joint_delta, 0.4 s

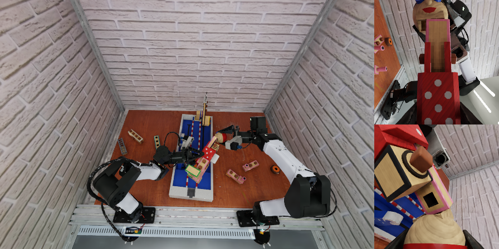R joints 2 82 62 -26 -64 -104, 320 -120 252, 20 93 -31, 54 16 83, 59. L joints -37 90 29 74 51 -94, 218 -20 240, 3 -99 13, -10 13 99, 46. Camera -118 50 890, 63 1 -78, 2 -100 1

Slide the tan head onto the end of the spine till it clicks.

R502499499491491495459 L498517504508491502454
